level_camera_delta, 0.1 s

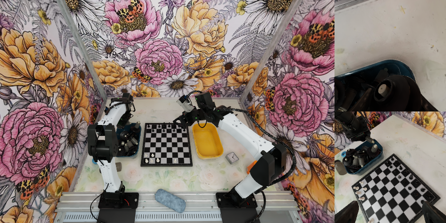R 73 627 481, -69 64 35, 59 20 78, 92. L -290 765 534, -37 92 14, 31 -2 95, 52. Camera 887, 1 77 64, 100 -1 0

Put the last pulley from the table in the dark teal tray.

R500500500500500500501 L493523493495498501459
